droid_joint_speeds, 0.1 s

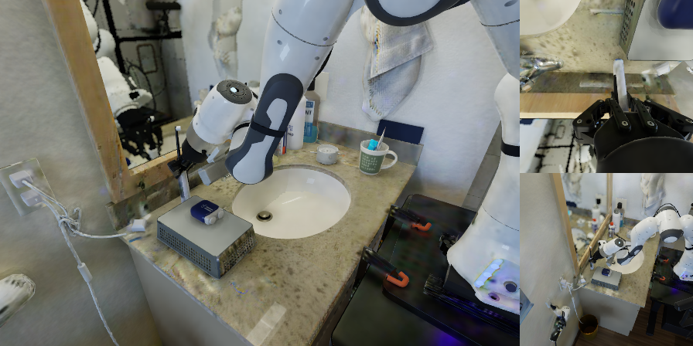R joints 38 44 -26 -113 -13 193 36, 722 194 115, 65 3 -76, -4 100 0, 30. Camera 116 584 516, 54 -67 -51, -78 -63 -1

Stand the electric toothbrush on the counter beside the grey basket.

[-0.02, 0.00, 0.02, 0.01, -0.01, -0.01, 0.00, 1.00]
